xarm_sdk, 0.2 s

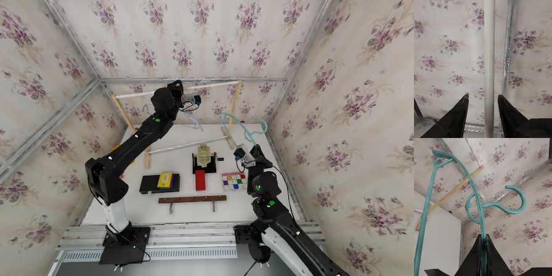R 278 -281 330, 96 -23 15, -25 -55 80, 7. L 544 57 458, 98 -14 13, 14 3 -99, 50. Camera -56 -60 791, 64 -2 -77, -2 -100 1
right.set_servo_cartesian([277.8, -281.3, 330.0, 79.6, -35.7, 82.5])
right.set_gripper_position(65)
left.set_servo_cartesian([544.3, 57.2, 458.5, -82.3, 2.6, -97.9])
left.set_gripper_position(459)

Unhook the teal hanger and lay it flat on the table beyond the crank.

right.set_servo_cartesian([287.3, -298.8, 295.3, 85.6, -41.1, 78.6])
right.set_gripper_position(0)
left.set_servo_cartesian([528.9, 59.5, 446.9, -83.8, 3.1, -98.0])
left.set_gripper_position(463)
